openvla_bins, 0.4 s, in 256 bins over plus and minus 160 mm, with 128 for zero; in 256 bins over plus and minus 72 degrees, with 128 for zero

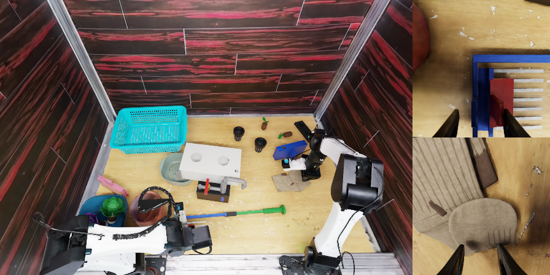R 434 168 955, 2 63 78, 18 -77 61, 37. L -89 357 793, -3 26 96, 100 -6 5, 51. Camera 882, -1 -63 -78

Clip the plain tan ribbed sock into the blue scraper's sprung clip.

127 133 130 126 128 128 101 128 128 128 128 128 128 139
